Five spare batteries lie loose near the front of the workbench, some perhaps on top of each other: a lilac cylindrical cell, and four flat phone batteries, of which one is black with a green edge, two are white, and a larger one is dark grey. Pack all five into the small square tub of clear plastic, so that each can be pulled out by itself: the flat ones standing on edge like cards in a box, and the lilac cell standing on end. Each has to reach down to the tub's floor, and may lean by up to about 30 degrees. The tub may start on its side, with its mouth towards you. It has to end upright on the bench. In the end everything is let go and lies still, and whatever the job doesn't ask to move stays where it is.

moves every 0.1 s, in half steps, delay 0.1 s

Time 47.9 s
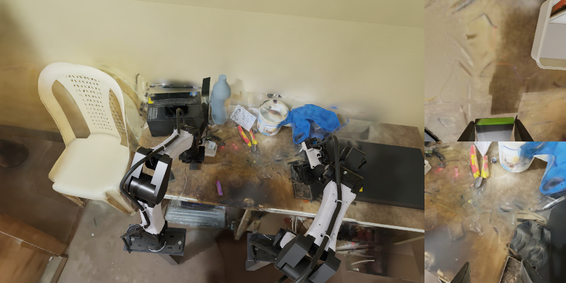C558 R585697343476573564593500536044 L488733367505599515600496493035

L535448515552504497500
L535446515553504496500
L532446515553504496500
L531446513553502496500
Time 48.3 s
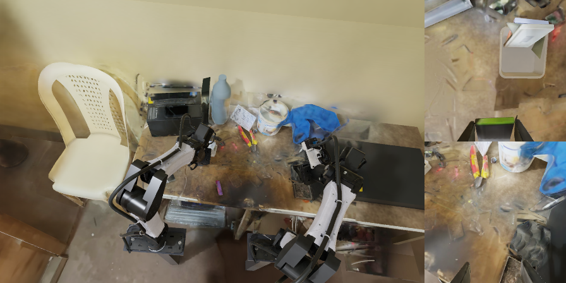C558 R585697343476573564593500536044 L494729369509592538599496487035

L531446513552502497500
L531446513552502497500
L530446515553502496500
L527444514553504496500
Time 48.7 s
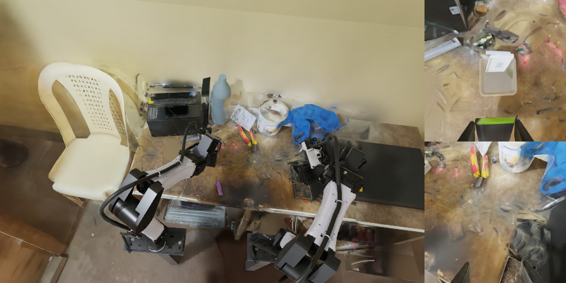C558 R585697343476573564593500536044 L501724372514577562598497483035

L523448513551504500500
L520450512550504501500
L511470520541502503500
L503488526531498503500
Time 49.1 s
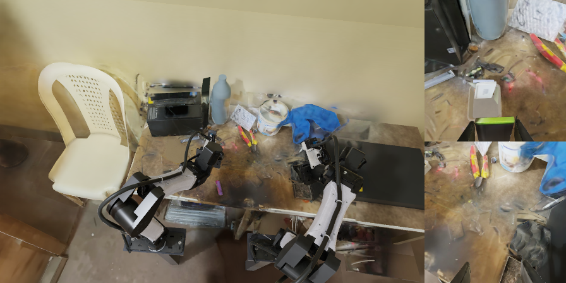C558 R585697343476573564593500536044 L507717375519553583598497479035

L499506524521498507500
L493520513509498508500
L491516507506498508500
L492508506504500505500
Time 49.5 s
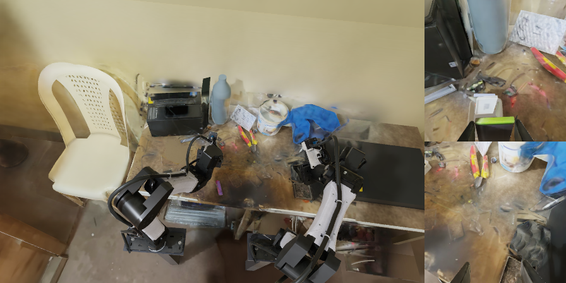C558 R585697343476573564593500536044 L507720377517547587598501480035

L489506506
L491506507504498502500
L492506509
L492508506
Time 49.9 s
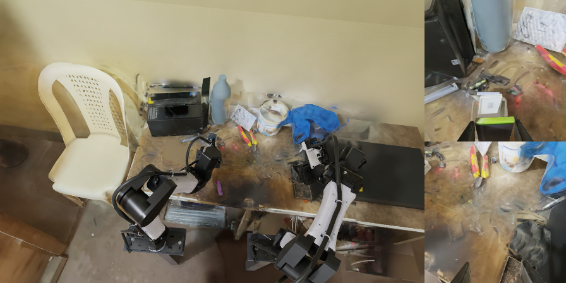C558 R585697343476573564593500536044 L505723378516546587598502481035

L492502506
L497496505
L501492504
L501492504
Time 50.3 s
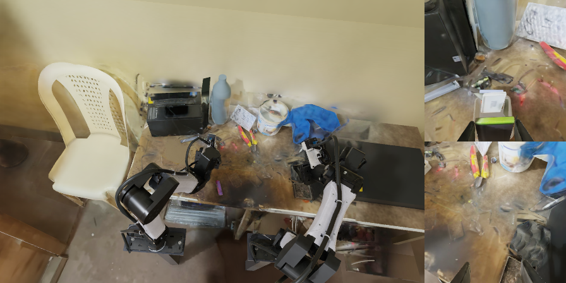C558 R585697343476573564593500536044 L504724378515547587598503482035

L501492504
L500490503
L500490503
L500490503
L502490503
L501490504
L502490503
L502490503
L502490503
L504500525513500500500
L507508541520500499500
L501520533514500504500
L497530518505500506500
L499522511
